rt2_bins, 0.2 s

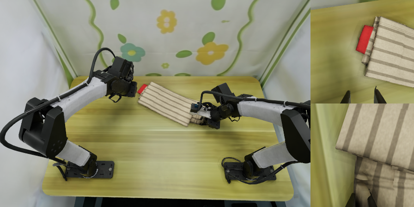R 216 -158 19, 9 46 -88, 98 -20 -1, 12. L 327 167 115, 44 -21 -87, -23 -97 12, 25. Camera -165 33 837, 51 3 -86, 2 -100 -2

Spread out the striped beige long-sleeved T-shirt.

0 131 121 128 127 129 133 255 131 120 120 127 127 127 194
